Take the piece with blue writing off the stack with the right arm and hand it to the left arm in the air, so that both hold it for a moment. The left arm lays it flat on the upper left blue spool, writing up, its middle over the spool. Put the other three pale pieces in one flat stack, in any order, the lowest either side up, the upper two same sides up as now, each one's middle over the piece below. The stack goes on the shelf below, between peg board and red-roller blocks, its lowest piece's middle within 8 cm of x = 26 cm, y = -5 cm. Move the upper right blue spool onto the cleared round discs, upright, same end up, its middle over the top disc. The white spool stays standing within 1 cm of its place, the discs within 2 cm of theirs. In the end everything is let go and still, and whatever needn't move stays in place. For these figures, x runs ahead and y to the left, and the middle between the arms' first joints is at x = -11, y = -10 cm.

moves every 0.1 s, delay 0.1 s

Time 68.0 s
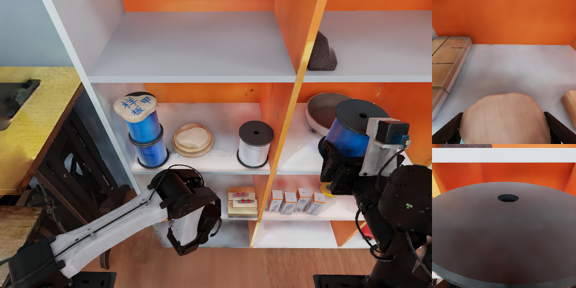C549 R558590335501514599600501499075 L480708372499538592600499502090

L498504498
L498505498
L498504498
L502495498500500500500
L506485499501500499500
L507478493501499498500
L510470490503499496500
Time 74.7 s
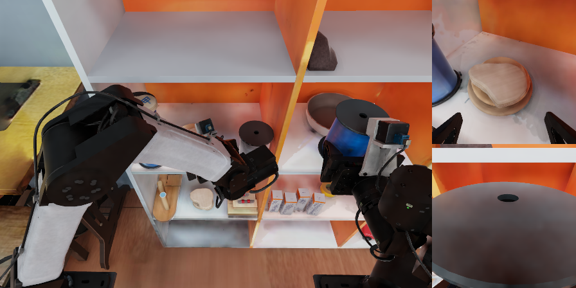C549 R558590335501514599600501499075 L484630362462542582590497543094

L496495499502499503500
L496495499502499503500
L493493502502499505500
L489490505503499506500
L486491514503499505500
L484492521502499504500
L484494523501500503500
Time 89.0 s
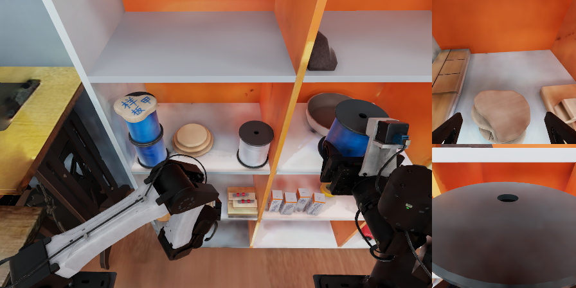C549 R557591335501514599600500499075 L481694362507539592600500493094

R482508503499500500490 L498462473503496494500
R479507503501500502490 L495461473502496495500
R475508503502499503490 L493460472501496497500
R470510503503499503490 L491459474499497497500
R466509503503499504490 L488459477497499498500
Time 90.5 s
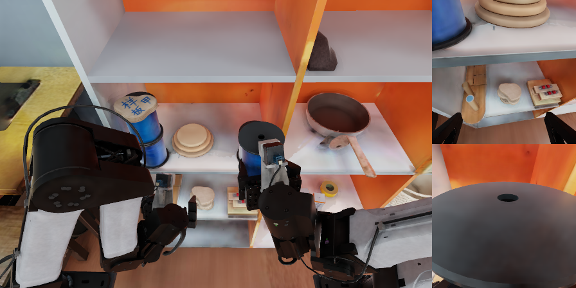C549 R517608337485518597598493517075 L466651339514548586599494487094

R465498503502496506490 L476484493492504507500
R456504503502495504490 L468478492492504507500
R465504501501495503490 L476483493494504506500
R466505501501495503490 L474488491492505508500
R465505503501495503490 L469493490490505511500
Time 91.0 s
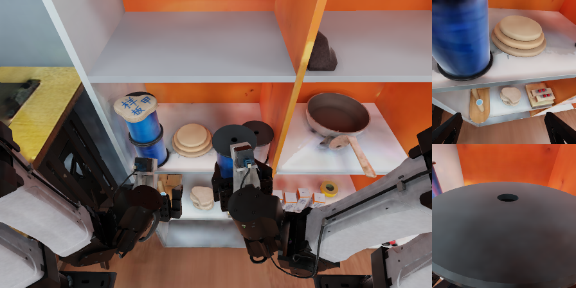C549 R504610338480516597598497521075 L459638339518550584598491485094

R458509505501494502490 L463485490490505511500
R468507502501494501490 L473494489491505510500
R475506508501494501490 L473499487489506512500
R478505515501495501490 L473498488487506513500
R475508522501495501490 L470485491488506511500
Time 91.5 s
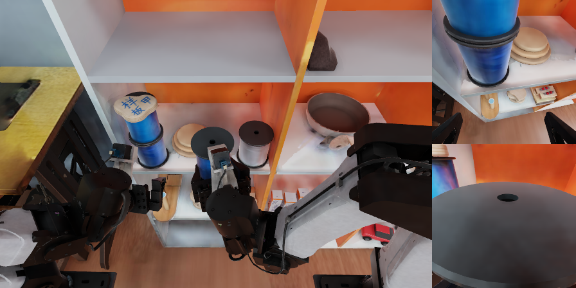C549 R491614341474516595596498527075 L447629338517557580598495483094

R481507519500496500490 L482480493492506506500
R483507524500494500490 L483489489490507507500
R484506530500492500490 L481497487487507509500
R483508536501492500490 L478492489488506507500
R484509538501491500490 L485487491492506505500
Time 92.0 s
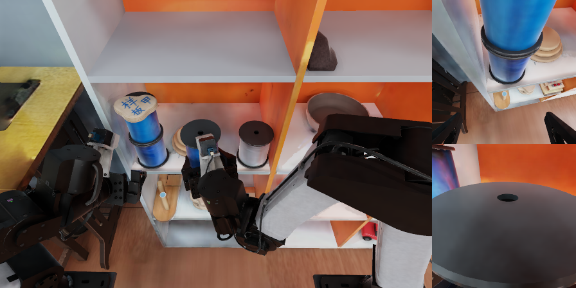C549 R486618351471516594595498530075 L439621338516563576598497482094

R482509537501490500490 L492489490494507503500
R482506534501491501490 L496493490494507502500
R482508535500492501490 L498496492495505501500
R481511534500492500490 L501494495498504500500
R484511526500493499490 L503494496500503500500
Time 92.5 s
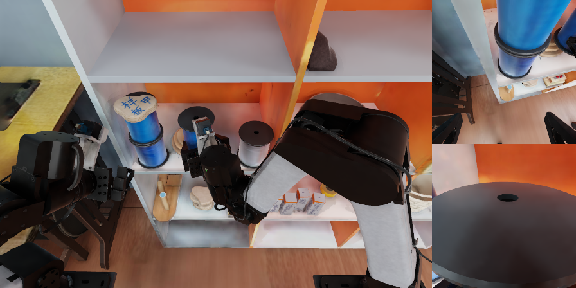C549 R482622369465517592593499536075 L435618336516568571598499479094

R486515523499495498490 L502494498
R486517521499496498490 L502493499
R486517520499496499490 L502492499
R489518517499497499490 L502492499
R494515511 L502492499
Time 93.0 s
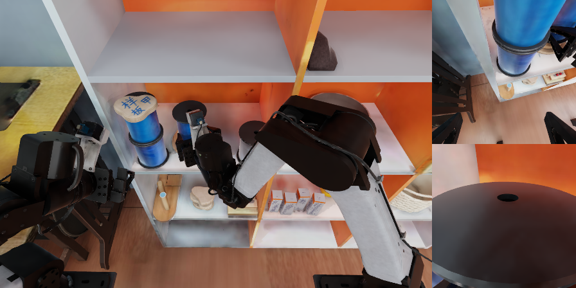C549 R477626378462516591592499538075 L435618336516569571598499478094

R496516507 L502492499
R497516503499498497490 L502492500
R498516502499498497490 L502492500
R500516501498498497490 L502492500
R500516500498498497490 L503491499
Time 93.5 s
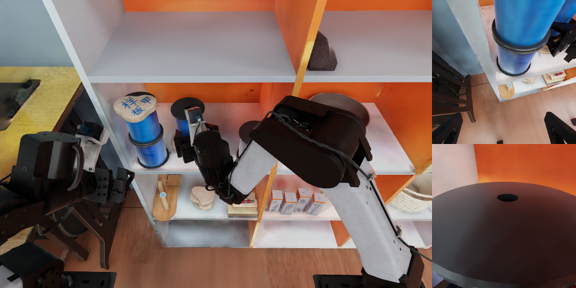C549 R476626380462514591592500538075 L435618336516569571598499478094

R500516499498499497520 L502492499
R501516499498499497520 L502492500
R501516499497499497518 L502491500
R500517499497498496500 L503492499
R500518499497498496500 L502491500
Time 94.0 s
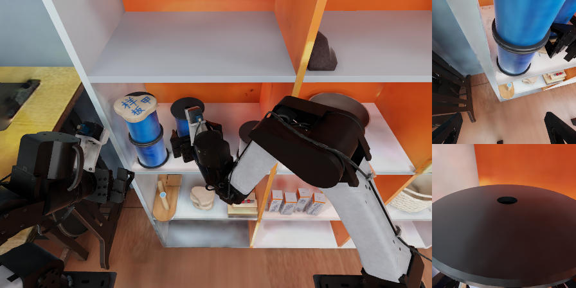C549 R476625380462513591592500539093 L435618336516569571598500478094

R501518499497499496500 L502491500
R502510495498499497500 L502491500
R503501491499499498500 L502491500
R505500482 L502491500
R509499476 L502491500
R510494468499500499500 L502491500
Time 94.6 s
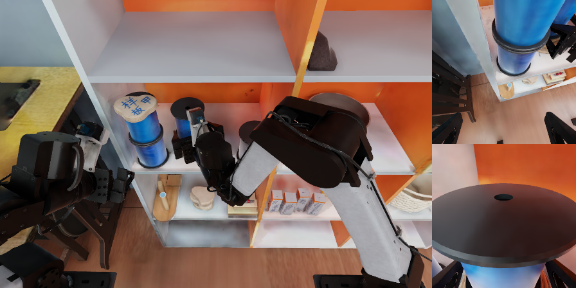C549 R478625377461513591592500539093 L435618336516569571597500478094

R510492464 L502491500
R512491459499500500500 L502492500
R514491458 L502494499
R512493468 L502494499
R513492469 L502494500
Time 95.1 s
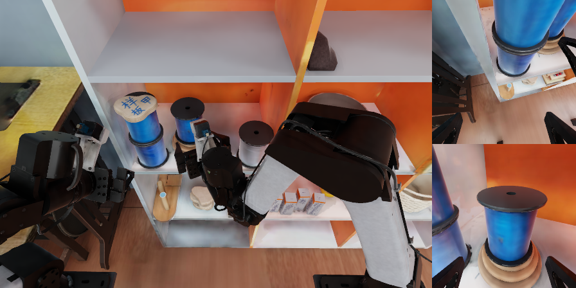C549 R480621364460513591591500541093 L435617336517568571597500478094

R517493467498502500500 L501494500
R517496466497502499500 L501494500
R521493467497502499500 L502494500
R527494469497502497500 L502494500
R530499472497502496500 L502494500
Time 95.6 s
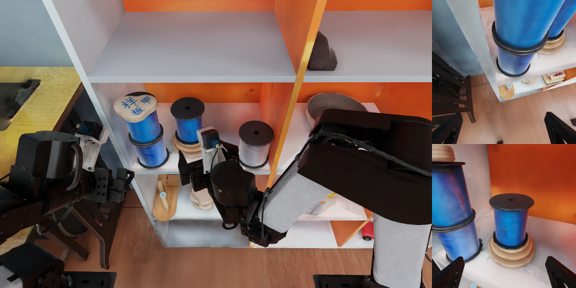C549 R487613350460511591592503540093 L435617336517568571597500478094

R533499475497501495500 L502494500
R534500479496501494500 L502494500
R535500480496501494500 L501494500
R525504485496500494500 L501494500
R521510486496499492500 L502494500
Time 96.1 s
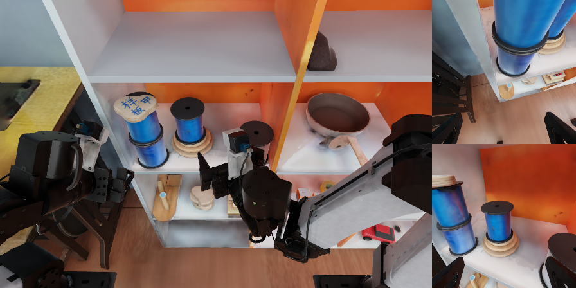C549 R497605344461508592592505539093 L435617336517568571597499478094

R519516488495499491500 L502494500
R519515488496499491500 L502494500
R516513489496499492500 L502494500
R514514490496499492500 L502494500
R511516491496499491500 L502494500
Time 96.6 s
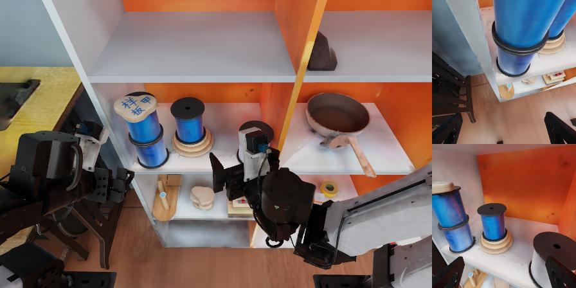C549 R504602341461509592592505539093 L435617336517568571597499478094

R511517491496499491500 L501494500
R511518492496499491500 L501494500
R512518492496499492500 L501495500
R511517492496499492500 L502496499
R508518493496499492500 L502496499
